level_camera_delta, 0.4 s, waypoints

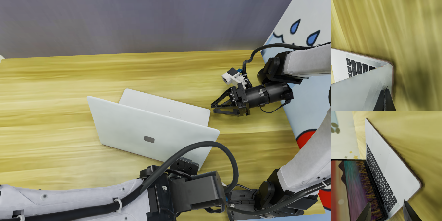R 171 531 276, -89 45 -9, 45 89 4, 39. L 75 551 96, 32 83 45, -21 53 -82, 0. Camera 590, 3 90 44, 100 -3 0

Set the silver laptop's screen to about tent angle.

R500499493498503501501 L502493519508493498500
